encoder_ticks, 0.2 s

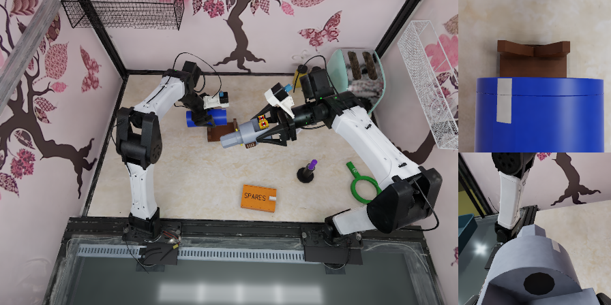R joints 23 85 78 -52 -74 -41, 229 -40 319, -22 95 -23, 95 15 -28, 73. L joints -14 122 103 -62 28 66, 412 116 111, 3 -47 -88, -99 -11 2, 64. Camera -130 20 875, 46 3 -89, 3 -100 -2
2310,3011,2934,1459,1201,1581,73,1888,3431,3223,1344,2361,2801,64

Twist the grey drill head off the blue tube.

2310,3011,2934,1459,1201,1581,32,1850,3459,3242,1377,2355,2769,23
